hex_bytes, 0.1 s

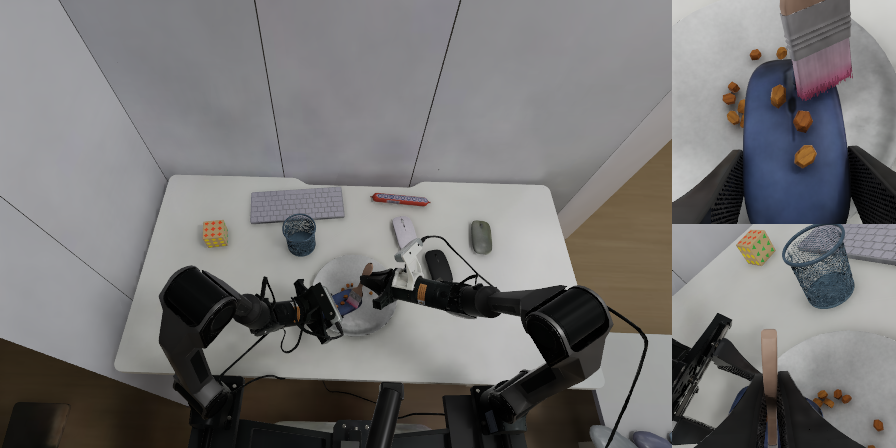R 74 868 359, -83 42 38, 55 45 70, 5. L -5 967 323, 65 68 32, 44 0 -90, 56. Camera 1029, 0 86 50, 100 0 0

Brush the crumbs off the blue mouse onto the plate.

8387F285B8027F380CFFF8067FE80080180080ED85
